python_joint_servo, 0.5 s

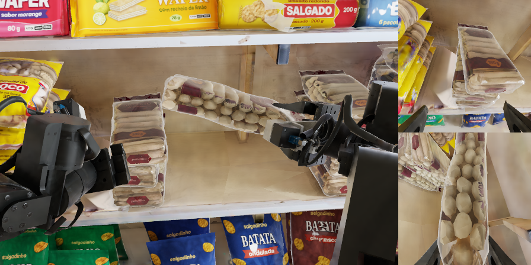R joints -28 51 22 14 -67 -83, 278 -203 226, 77 63 -10, 29 -20 94, 50. L joints -39 47 20 1 -28 -25, 273 116 163, 92 -12 -38, -5 -98 19, 90. Camera -249 -23 534, 85 -7 -52, -8 -100 0
right.servo_j([-0.497, 0.890, 0.385, 0.242, -1.168, -1.457])
right.gripper.move(0.050)
left.servo_j([-0.678, 0.821, 0.353, 0.013, -0.495, -0.435])
left.gripper.move(0.090)

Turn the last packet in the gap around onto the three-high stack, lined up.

right.gripper.move(0.044)
left.servo_j([-0.278, 0.544, 0.498, -0.439, 0.224, -0.617])
left.gripper.move(0.092)
